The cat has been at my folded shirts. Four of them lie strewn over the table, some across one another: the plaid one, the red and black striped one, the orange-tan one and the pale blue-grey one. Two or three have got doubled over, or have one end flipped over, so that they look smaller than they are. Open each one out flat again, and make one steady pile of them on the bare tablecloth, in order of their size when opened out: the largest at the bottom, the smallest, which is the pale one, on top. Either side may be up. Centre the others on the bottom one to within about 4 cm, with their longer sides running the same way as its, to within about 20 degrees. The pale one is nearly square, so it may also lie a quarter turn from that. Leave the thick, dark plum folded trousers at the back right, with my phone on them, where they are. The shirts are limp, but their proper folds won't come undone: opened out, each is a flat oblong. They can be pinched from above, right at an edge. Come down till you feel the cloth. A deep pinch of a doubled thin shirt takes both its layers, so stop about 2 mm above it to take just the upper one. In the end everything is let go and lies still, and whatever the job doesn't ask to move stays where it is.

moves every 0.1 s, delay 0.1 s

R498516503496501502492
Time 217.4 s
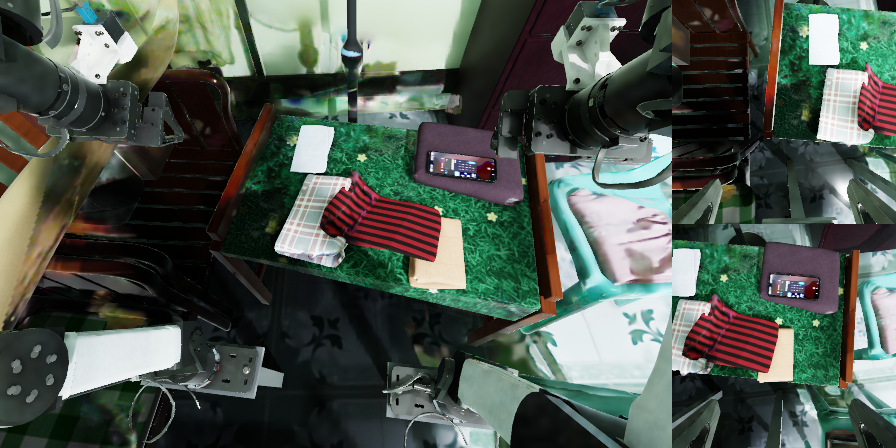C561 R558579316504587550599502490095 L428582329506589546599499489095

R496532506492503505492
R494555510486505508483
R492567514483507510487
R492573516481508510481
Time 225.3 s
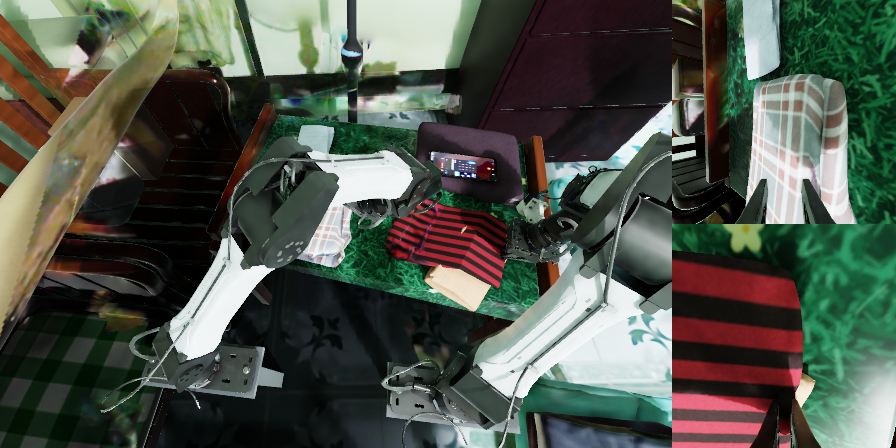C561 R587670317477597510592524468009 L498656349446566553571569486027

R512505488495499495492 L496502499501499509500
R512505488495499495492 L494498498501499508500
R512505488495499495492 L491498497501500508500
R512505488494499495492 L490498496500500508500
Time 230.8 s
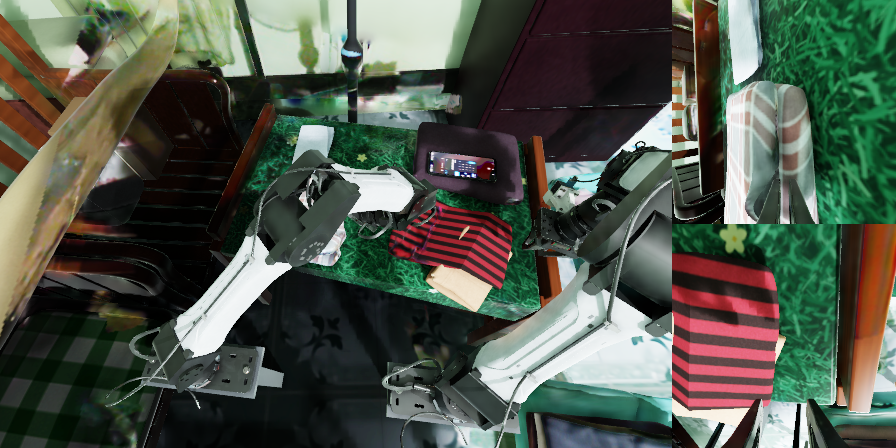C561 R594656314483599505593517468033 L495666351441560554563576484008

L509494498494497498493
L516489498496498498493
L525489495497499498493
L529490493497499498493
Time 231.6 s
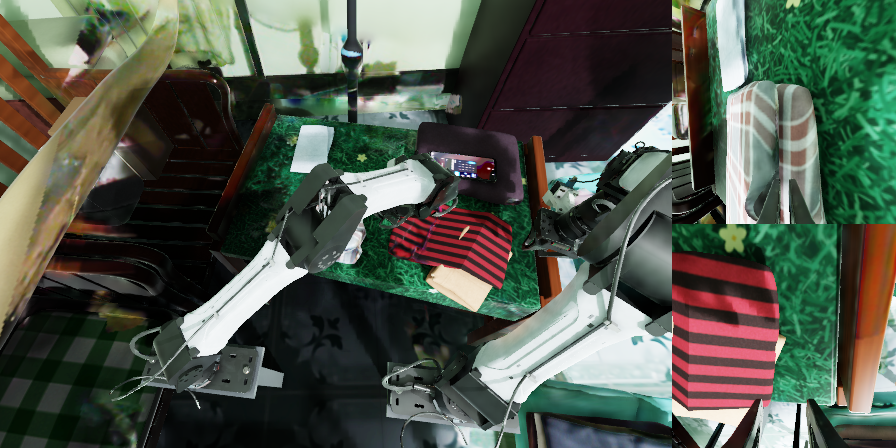C561 R594656314483599505593517468033 L507663352444566550569571483008

L509499492496500496493
L506500493497500497493
L505500493497500498493
L505500493497500498493
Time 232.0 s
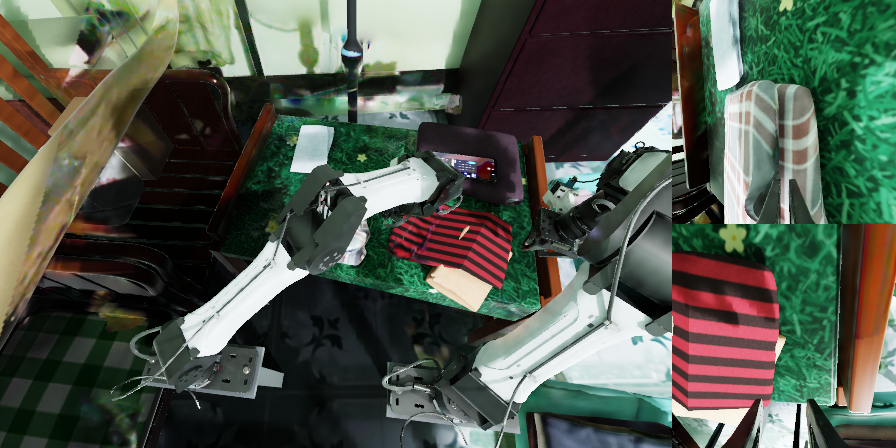C561 R594656313483599505593517468033 L509662351446568549571568482008

L505500494497500498493
L505499494497501498493
L505499494
L504499495
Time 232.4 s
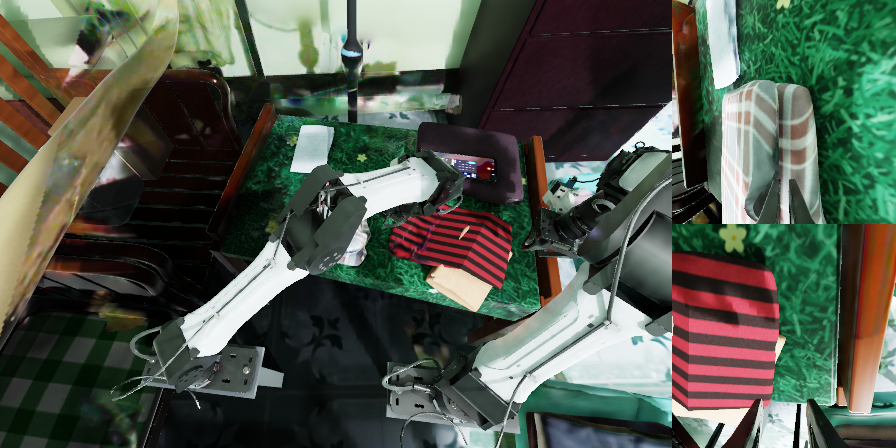C561 R594656313483599505593517468033 L509662350447570548572567482008

L503498497
L501497499
L500497501
L500497502
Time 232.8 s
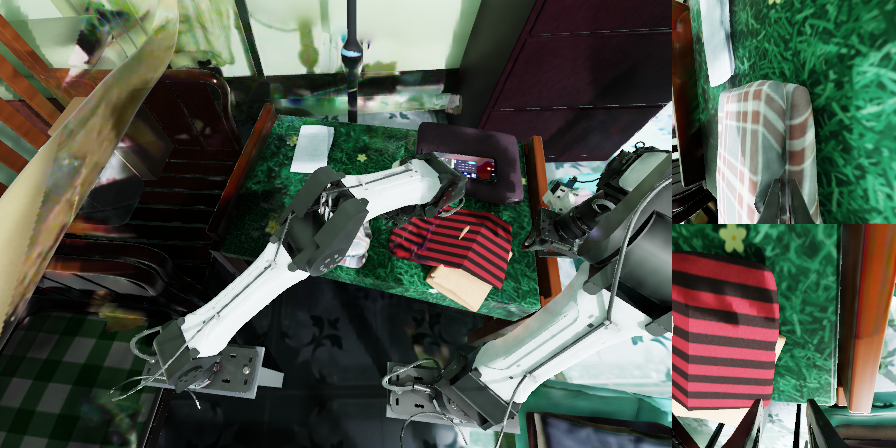C561 R594656313483599505593517468033 L510663349447571547572567480008

L500497502
L500497502
L500497502
L500497502
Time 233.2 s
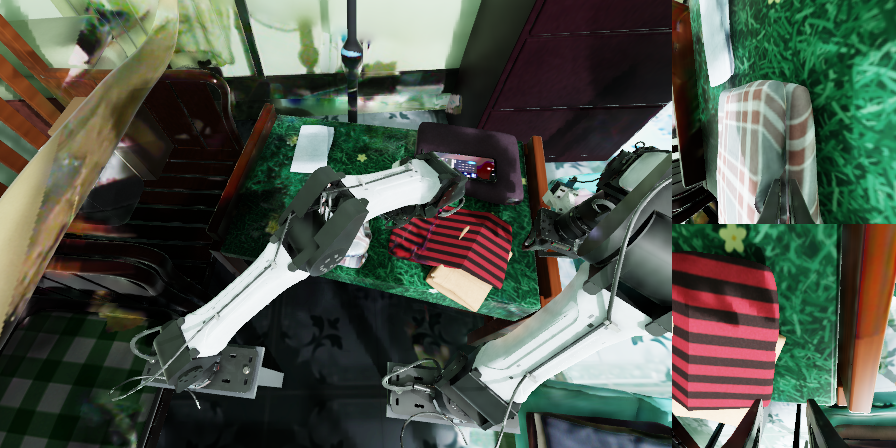C561 R594656313483599505593517468033 L510663349447571547572567480008

L500497502
L500497501
L501497501
L501497501
L501498501
L501497501
L501497501
L501498501
L501498501
L500491501
L498484501
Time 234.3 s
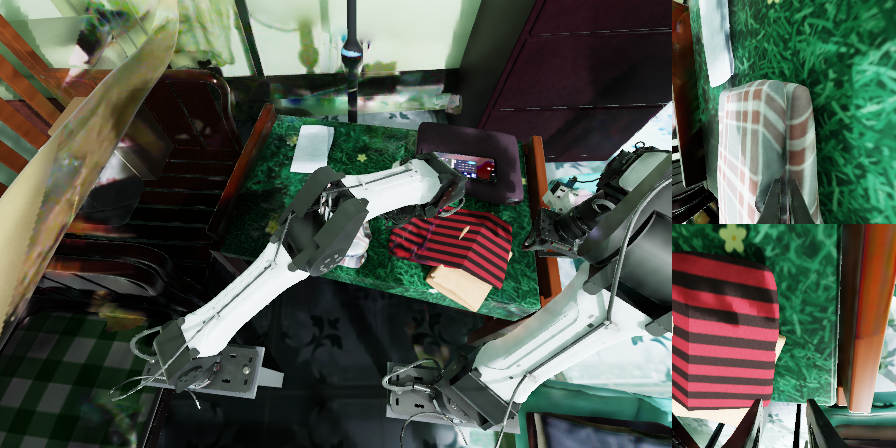C561 R594656314483599505593517468033 L510663349447571547572567480008

L496478501
L494475501
L493482500
L492489500
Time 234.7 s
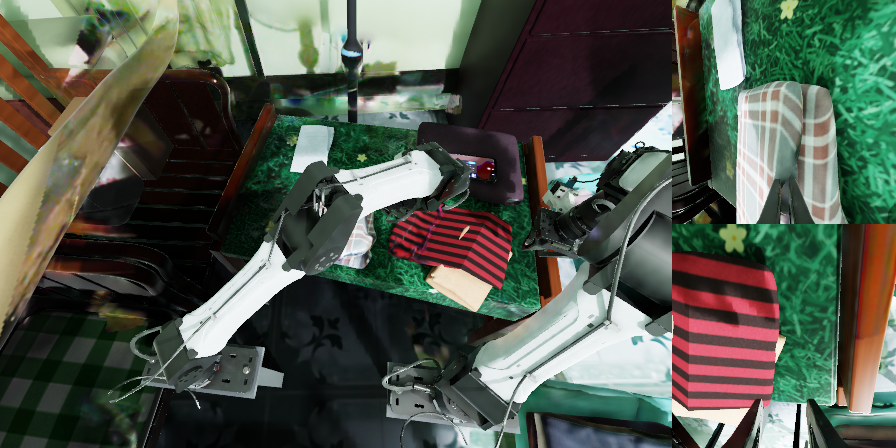C561 R594656314483598505593517468033 L511655350450571549573565480008

L492497500499499503493
L493500500499499503493
L493501500499499503493
L493501500
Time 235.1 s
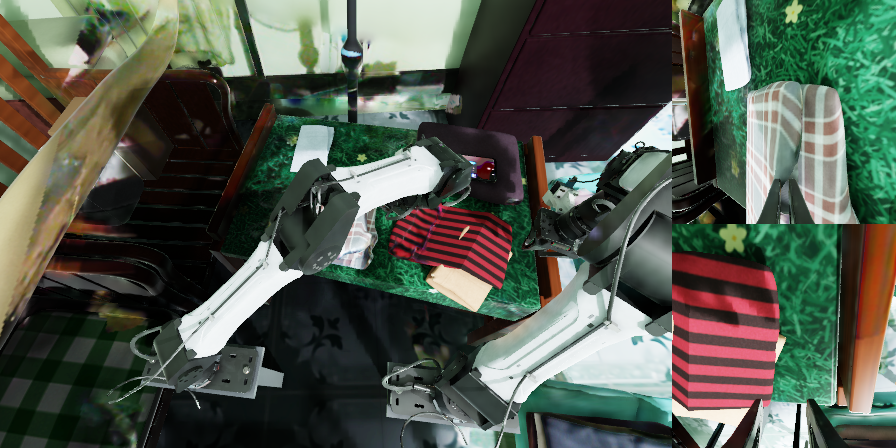C561 R594656314483598505593517468033 L511654349450571549573565479008

L493501500
L493501500
L494501501
L494501501
L496502501
L498502501
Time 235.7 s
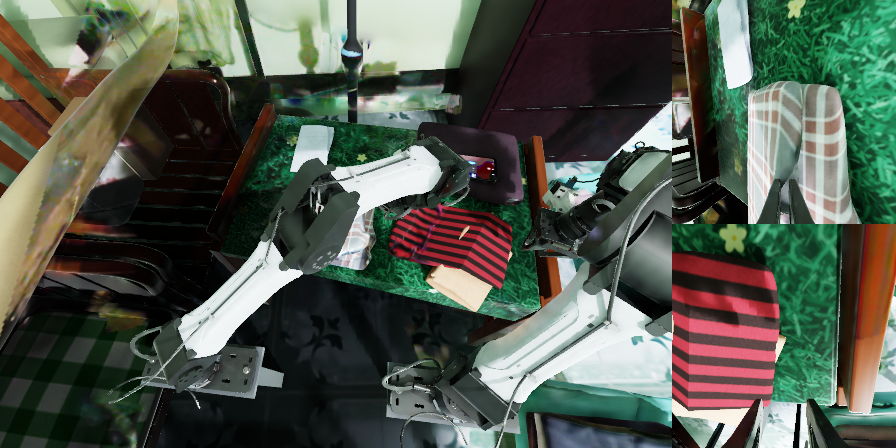C561 R594656314483598505593517468033 L509653349448571548572566479008

L499502501
L499502501
L500502501
L500502501
L500502501
L500502501
L500502501
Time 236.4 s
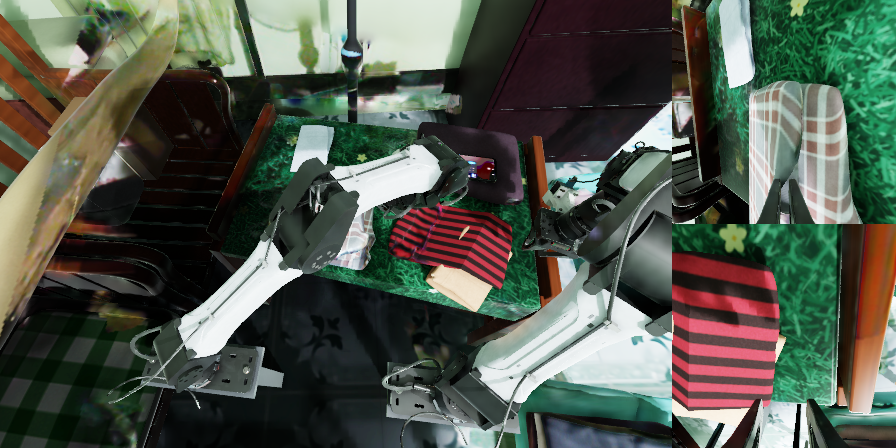C561 R594656314483598505593517468033 L509653349448571548572567479008

L500502501
L500502501
L500502501
L500502501
L501502501
L501502501
L501503500
L501502500
L501502500
L501502500
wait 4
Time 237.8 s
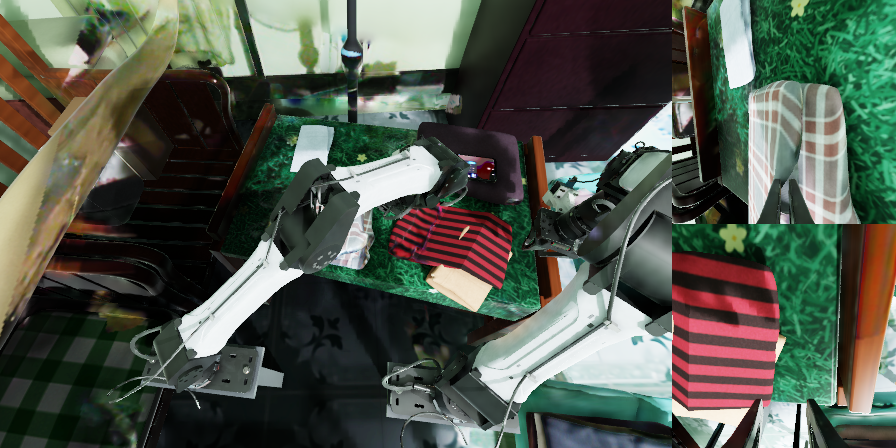C561 R594656314483598505593517468033 L509654349447570548571567480008

hold
R479499509501500503500 L500499500500500498493
R458498519502499506500 L500498500
R431497530503498509500 L495491501498500491493
R415493539504498510500 L489481502496500485493
R410488544506501511500 L483468505493500476493
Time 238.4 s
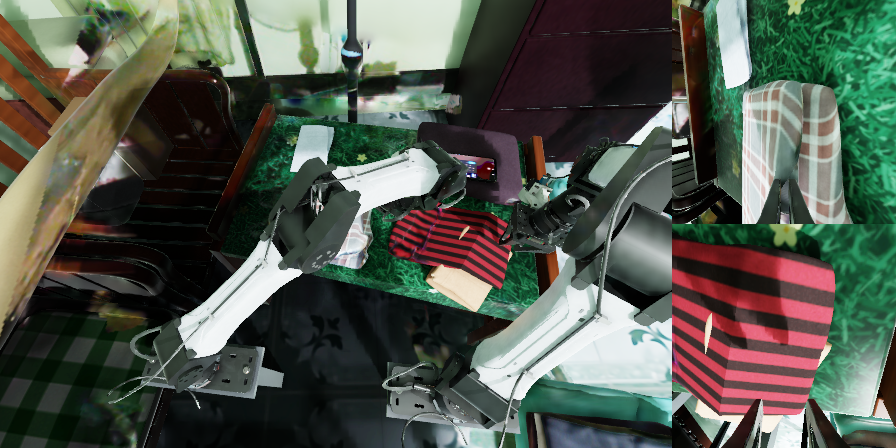C561 R576658320475597501593525473033 L506656349448572547572566479008

R412484547508503511500 L485456510493500468493
R413484547508505511500 L487455511493501463493
R412485547508505512500 L488463509492503462494
R411486548507505513500 L490472508492504462494
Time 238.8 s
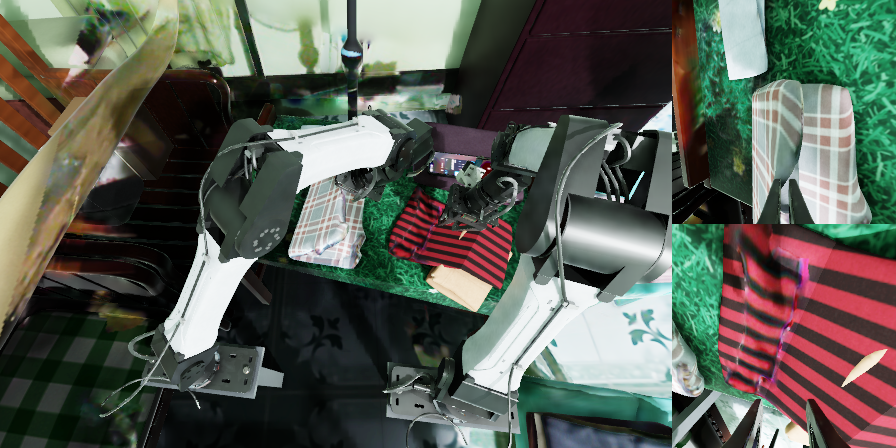C561 R545657332464593504591535478033 L495645352468587539589542480008

R412486551507505513500 L491475507492506462494
R418496550507505512500 L489477507493506462494
R423507544505505510500 L487478507493507461494
R440521533503506507500 L486481507494507462494
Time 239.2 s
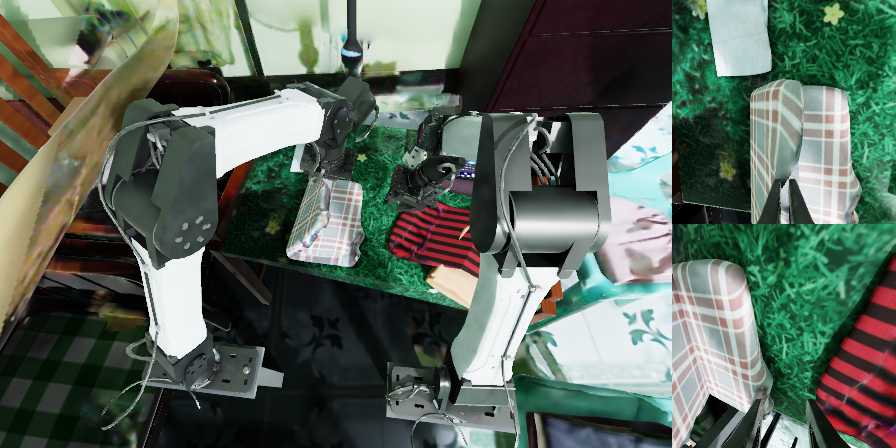C561 R520655343455589507587545481033 L486640355494595532597513481007

R454527528503506504500 L485484506494508462494
R473523523504506503500 L485488504495508463494
R486516520505505502500 L484490503495508463494
R496505519506504502500 L481494503495507463494
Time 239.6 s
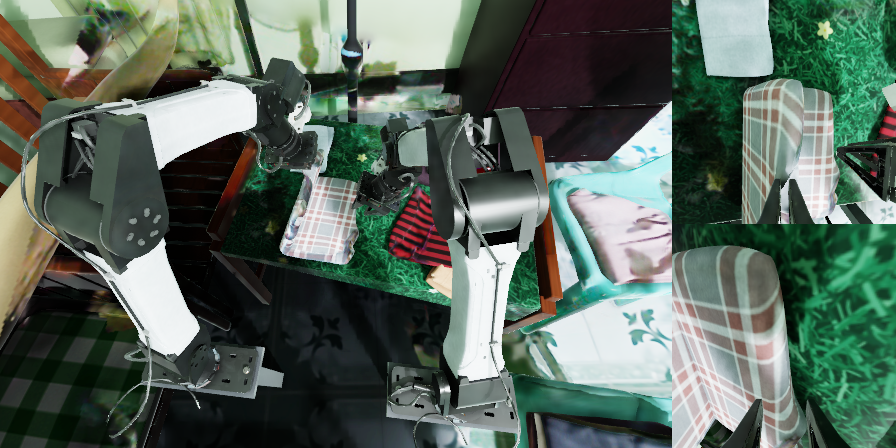C561 R504666347452588506585548477033 L474637359530592524595473483007

R498500515506502501500 L478498504495507463494
R499499511504501501500 L472507506496507465494
R499499508503501500500 L469516507496508466494
R500497507 L469527507498508472494
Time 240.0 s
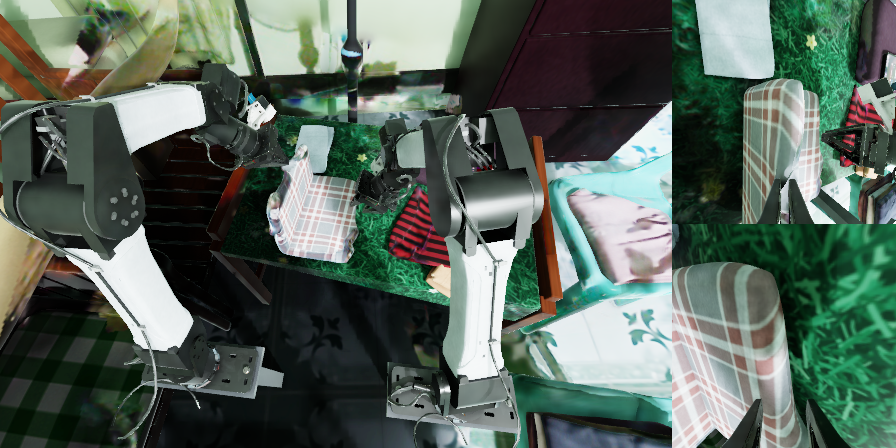C561 R504666349452587509584549477033 L462638362556580520583445487007

R501495507 L468537508499508479494
R509483504 L471548505500507485494
R516470501 L476551502499507486494
R537465495502500496500 L487537498500507487514
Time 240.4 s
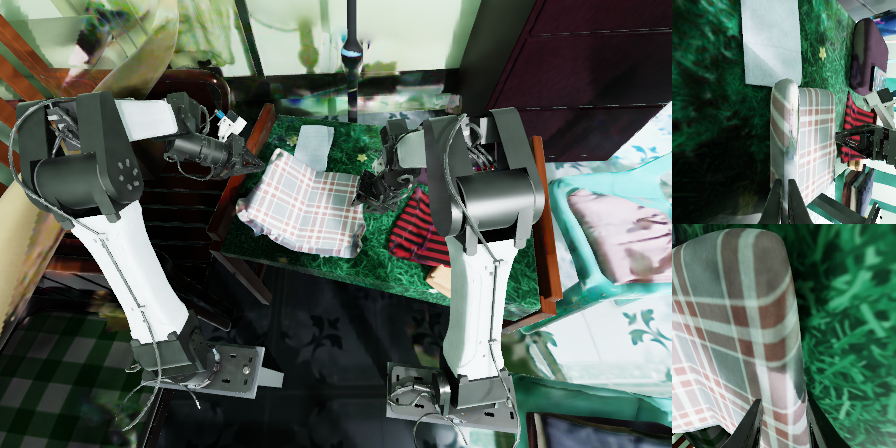C561 R506667348452588508584548475033 L445651367570569518571431490003

R554459491503499493500 L493520499502507487510
R574465486503499490500 L498497502505506488517
R586475479501499487500 L501484506507504490508
R589485472498498485500 L500474505506503491516
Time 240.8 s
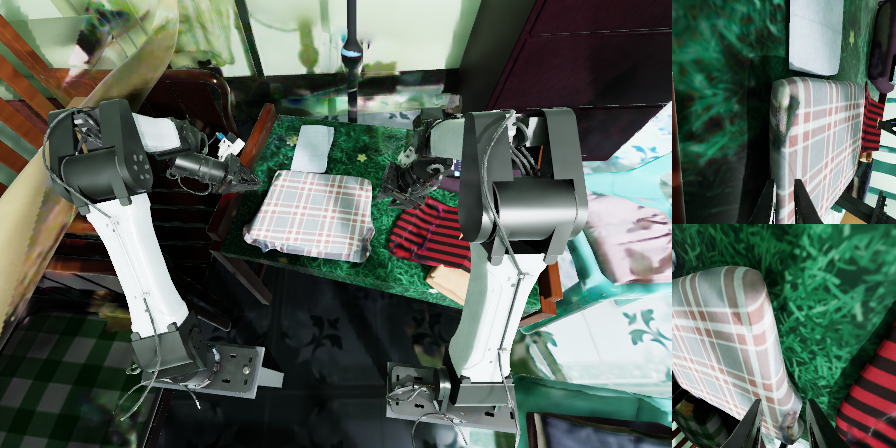C561 R527657347458590511585544471033 L440662366574566513567427489021

R588490466496496484500 L499468503505503492510
R587490465496495483505 L500458501504503494508
R588487466496494483505 L502450498503502495500
R588486469497494483500 L528457486501503502500
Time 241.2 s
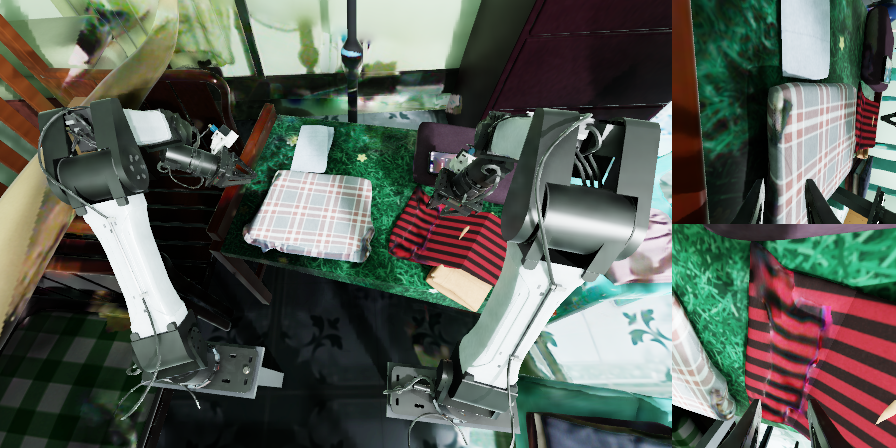C561 R555658338470595507589531466037 L437657367574566512567426489033

R588485473498494483500 L551461477502504508500
R579498476498494486500 L574471468502505515500
R570512477498494489500 L587482468502506518500
R551523481497493493500 L585492471502504520500
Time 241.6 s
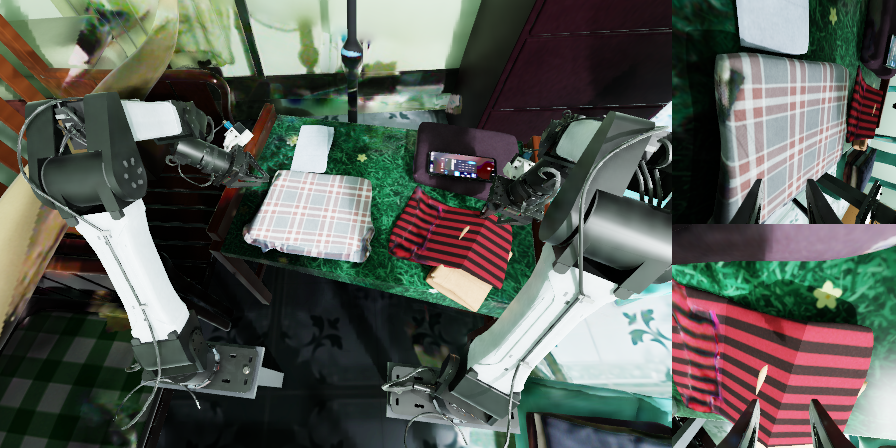C561 R580656332481598507591520465037 L452651357567574505574434487033

R538528485497493496500 L578497474502501521500
R523517494499493496500 L575497474502499521505
R515505501501494496500 L576496473502498521505
R509498504502495496500 L577495471501498521500
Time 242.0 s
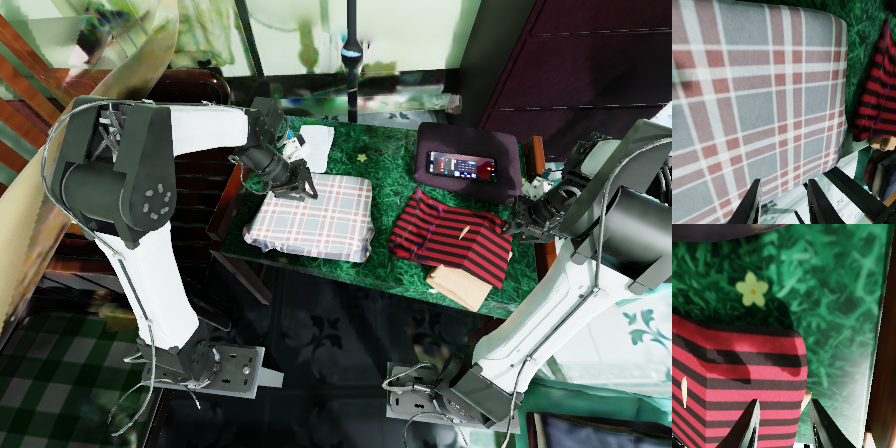C561 R590664326483598503592517466037 L480653345546589496587454480036

R507496504501497496500 L577493472501498521500
R506497502501497497500 L574499474500497519500
R505497502500498497500 L567512468497496519500
R505497502 L551528467496495516500
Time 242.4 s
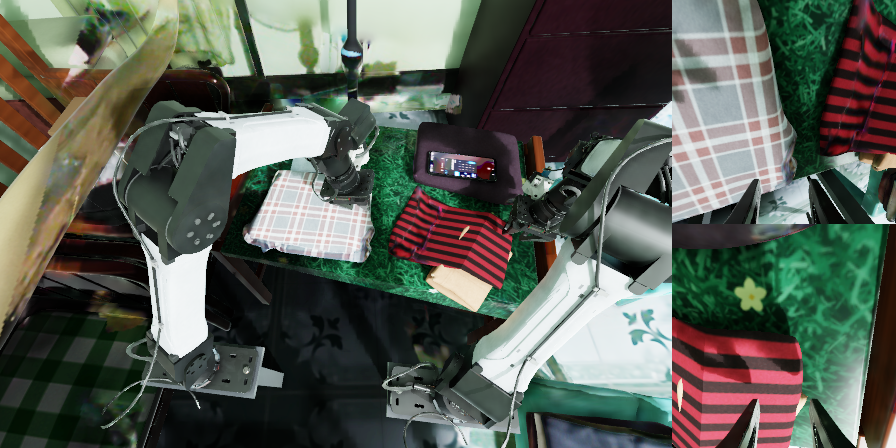C561 R591664327484599503593516468037 L508651337527596498593474474038

R503497501 L541536469496495511500
L526530478497495506500
L519521487498496502500
L513506497500497499500
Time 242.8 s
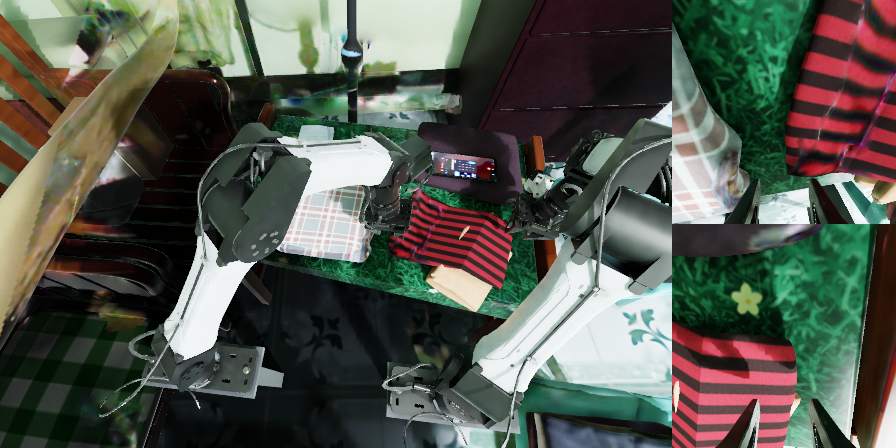C561 R593664327486599503594514469037 L521663327513599494596486476038

L512498500501498497500
L511495500501499496500
L509496498500500496500
L509496497500501496500
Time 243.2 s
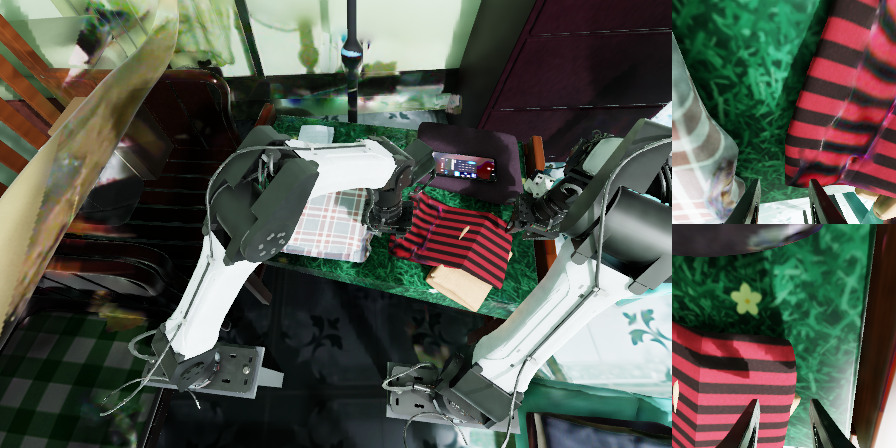C561 R593664327486599503594514469037 L522665328512599495597487480038

L508496497500501497500
L507496497500501497500
L506497496
L505497497
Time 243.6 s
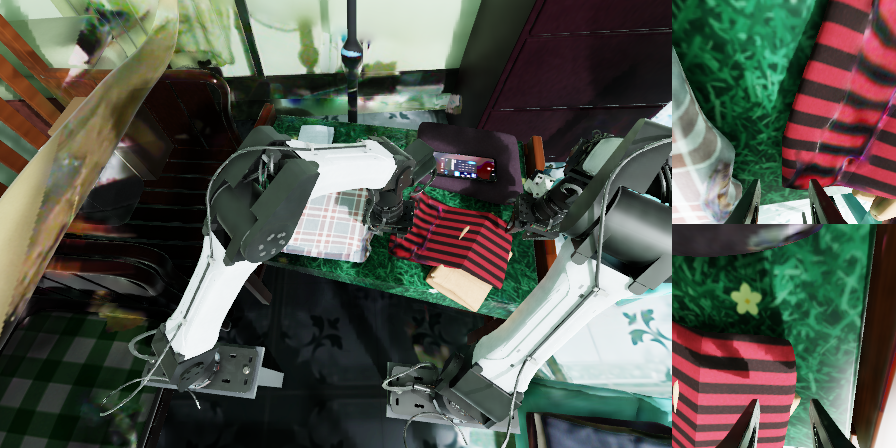C561 R593664327486599503594514469037 L523665328513599496597486479038

L503497498
L501497498
L500497499
L500498499
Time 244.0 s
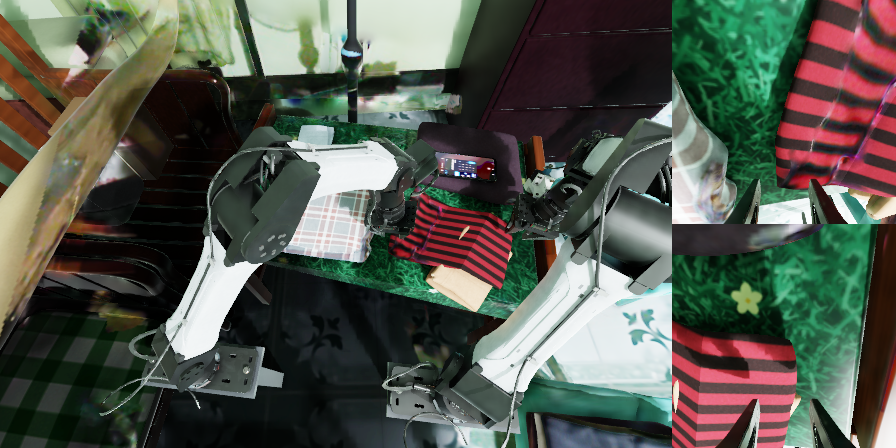C561 R593664327486599503594514469037 L524665327514599496597485479038

L499498499
L499498500
L499498500
L500497500
L499497500
L500497500
L500498500
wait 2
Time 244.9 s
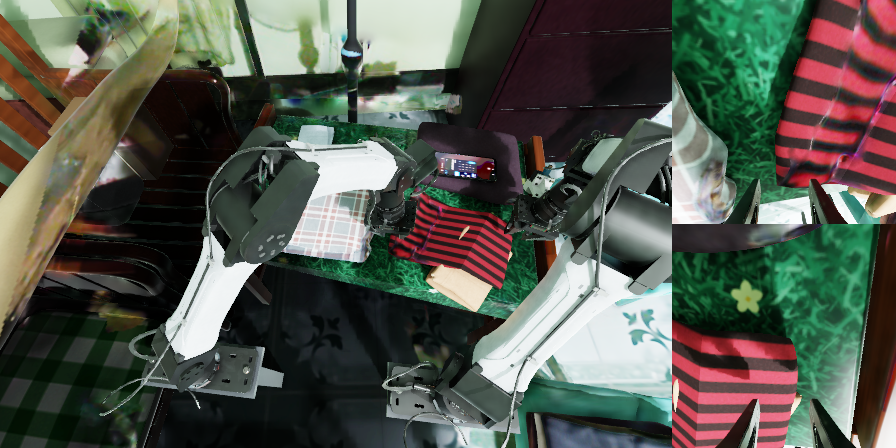C561 R592664327486599503594514469037 L524664327515599496597485479038

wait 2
R501507502 L501507500500502500500
R502514503501499500500 L503514499499504501500
R503519504 L503520499499504501500
R503525504 L503526499499504501500
R502526503 L502529499499503501500
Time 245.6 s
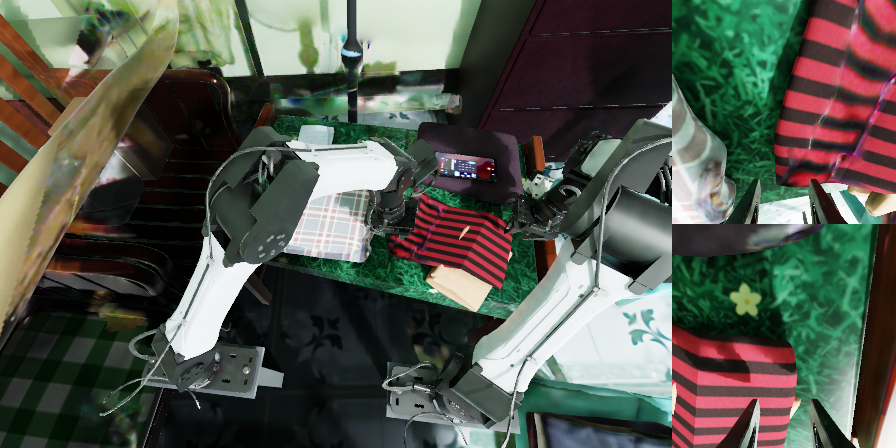C561 R593665328487599505594514469037 L524664327515599496596484478038

R500527501 L500531499499502502500
R500524500499500501492 L498530497498502502492
R500521500500499501492 L497528497498502503492
R500518500499499501488 L497526496498502503488
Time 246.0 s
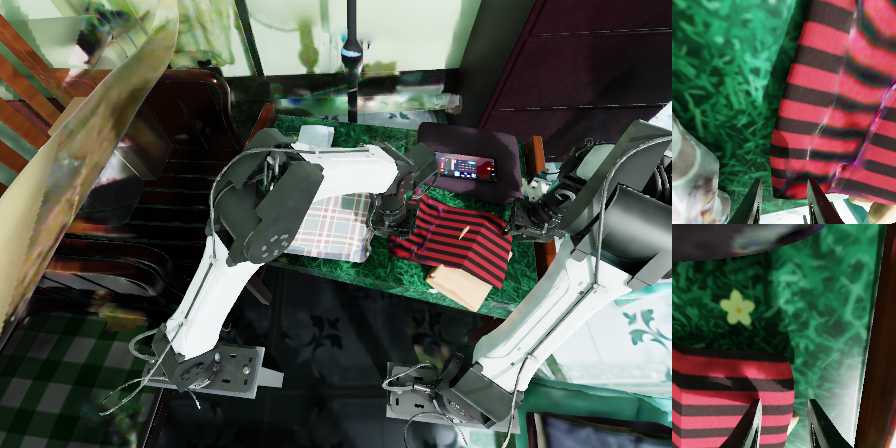C561 R593668328487599505594514469032 L525667328516599497596484477033

R499517500499499502493 L497524496498502503493
R499516500499499502491 L496523496498502503491
R499515500499499502494 L496523496497502503494
R500515499499499502492 L495523496497502503491
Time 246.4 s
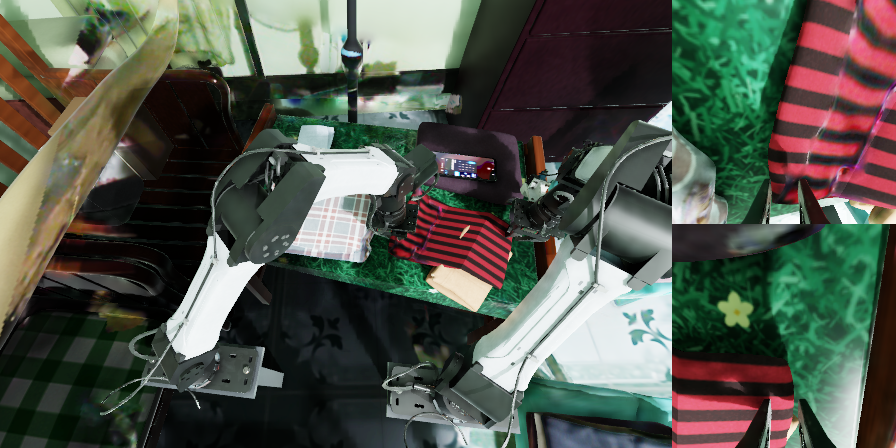C561 R593669328487599505594514469018 L526668328516599497596483477019

R499515499499499502495 L495520496498501503494
R500513499499500501493 L497511498499501502493
R501512499 L497507499
R502512498 L496507499
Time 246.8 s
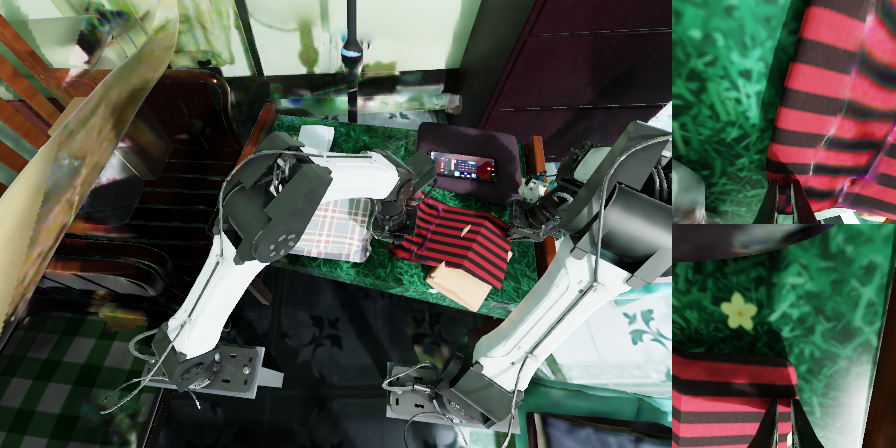C561 R592670328486599506594515470010 L526672327516599495595483476010

R501512497 L496506499
R502511497498500500490 L496505499499500502490
R502511497498500500490 L496504499499500502490
R502511497498500500491 L496504499499500502492
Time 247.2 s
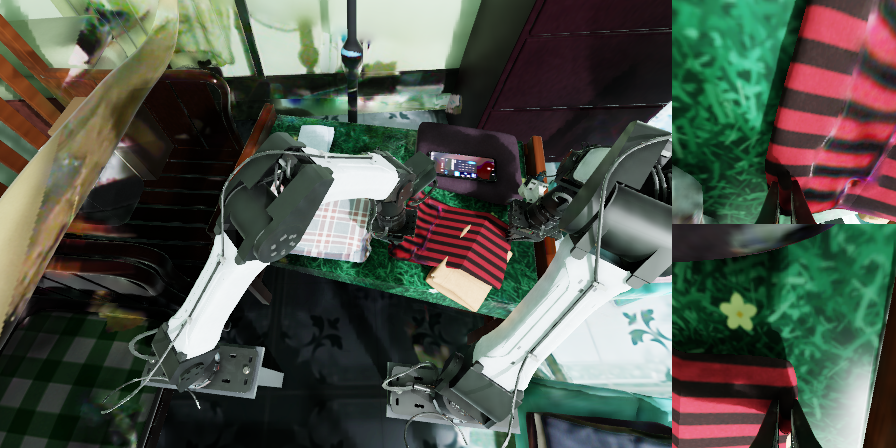C561 R592670328485599506594516470009 L526672327516599495596483476009

R501511497498500500491 L496503499499500502492
R501510497498500500491 L496502499500500502492
R502510497 L496502499
R502510497 L496502499
R502510497 L496502499
R501510497 L496502499
R501510497 L496502499
R500498499 L498492499
R499486500500499500491 L500482499500500501492
R499470501 L502465499
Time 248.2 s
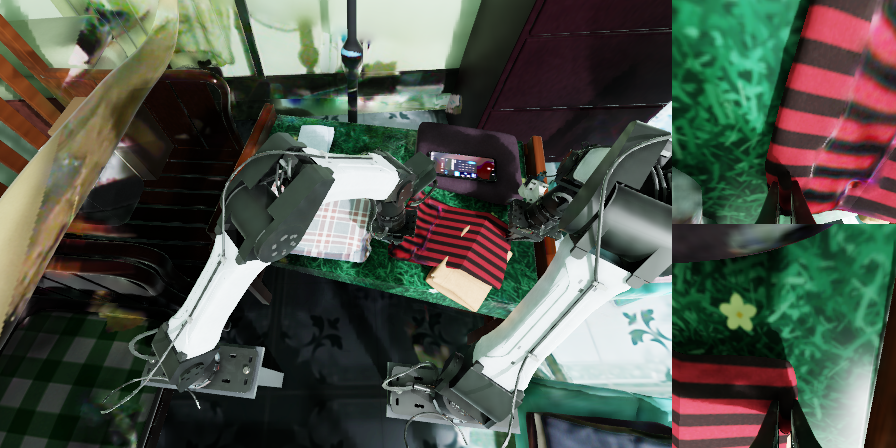C561 R592670328485599505594516469009 L526672327516599495596483477009

R498454502 L503451499
R498439502 L504436499
R499428503501499498492 L506424500
R492427505 L502416503502500495492
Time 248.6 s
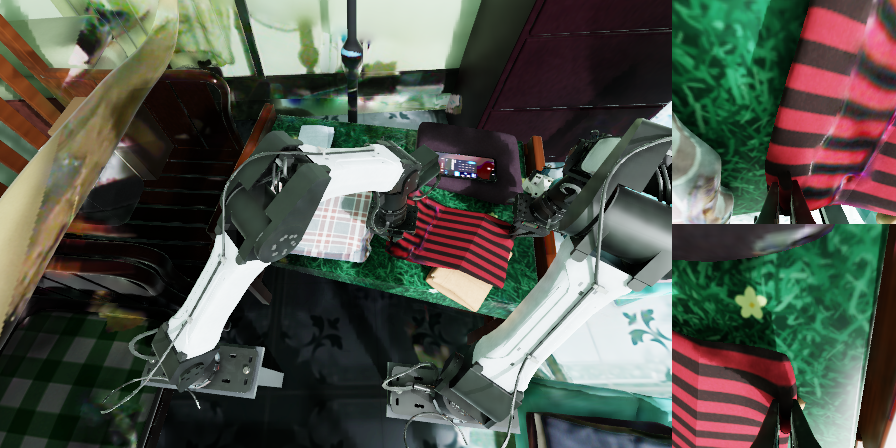C561 R592660329484599504594516469009 L524665327509599492597489477009

R484431506500498498492 L495412503503500494492
R465442509500497499492 L475418504503498494492
R449449514501497499492 L460428506502497494492
R436458517502496499492 L444441509502496494492
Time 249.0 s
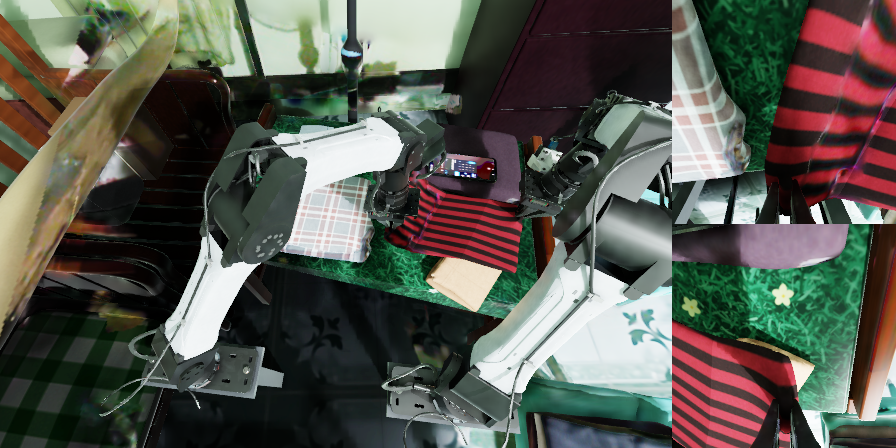C561 R584646332485599501595515473009 L518649328508599493597490479009

R430464519502496499492 L438453511503496493492
R429472518502497499492 L439462511504497492492
R430478517502497500492 L442465513505497492492
R433481518503498500492 L445469515506498491492
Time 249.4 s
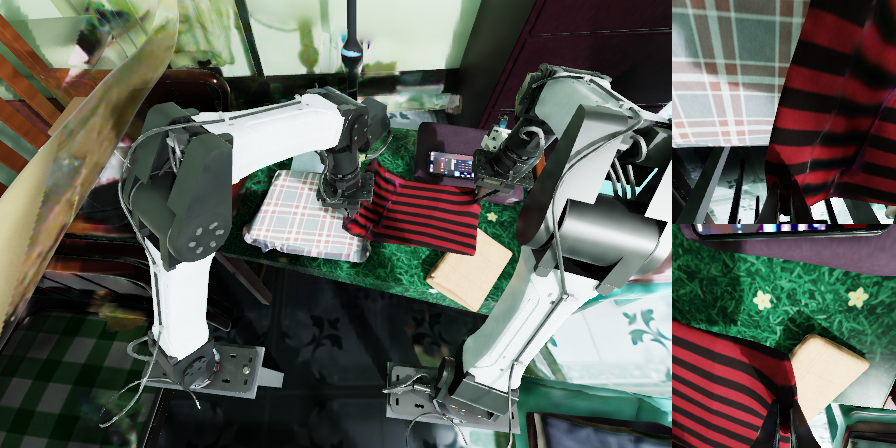C561 R563640338486599499597514480009 L497644329507599491599492487009

R433482519503498500492 L445472517507498491492
R432483521504497500492 L444475518508498491492
R431486523504497500492 L444477520509498491492
R432494522503497500492 L444481520510498491492
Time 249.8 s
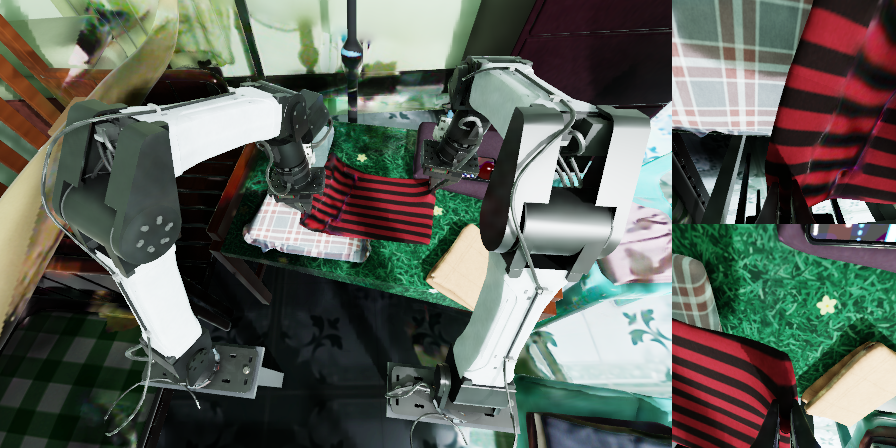C561 R537637345486599501598514488009 L471642332508599489600492496009

R432502521501498500492 L445485520510499492492
R436509519500499500492 L449491521510500492492
R440512518501500500492 L453496523511501493492
R457520513 L468505521512503493492
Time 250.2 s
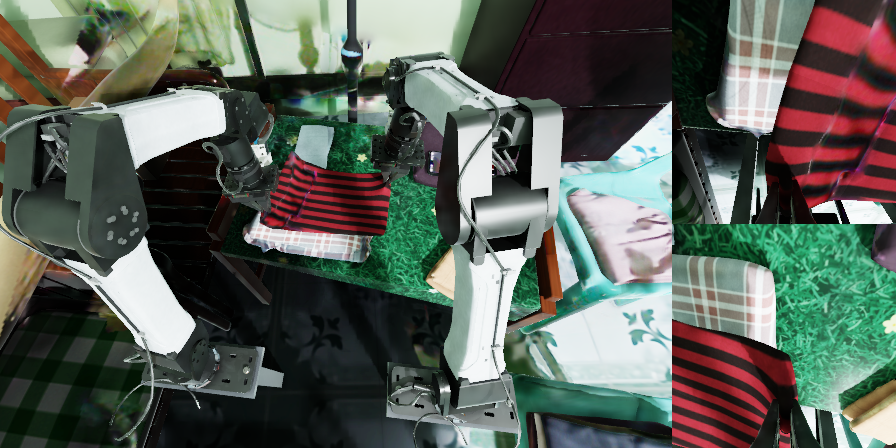C561 R515642350487599499599513493009 L450645334510599488599490502009

R471525510 L481514520512504494492
R489531508 L492522519511504494492
R499536506 L498528518510504495492
R503538506 L500529517509503495492
